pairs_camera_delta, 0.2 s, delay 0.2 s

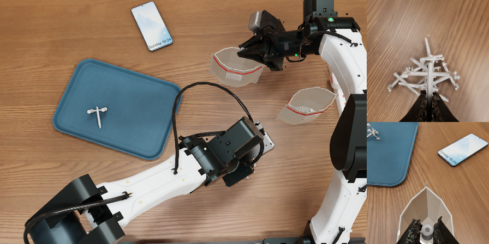R 146 -171 850, -81 0 58, 24 -91 33, 8. L 133 84 830, 44 9 89, 47 83 -31, 4. Camera 900, 0 -32 -95

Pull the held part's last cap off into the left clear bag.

R: position x=+0 y=+1 z=+1 rotation rx=-0.3 ry=-0.1 rz=-0.1 grip=-8 | L: position x=-3 y=+7 z=+21 rotation rx=+0.0 ry=-4.1 rz=-2.7 grip=-4
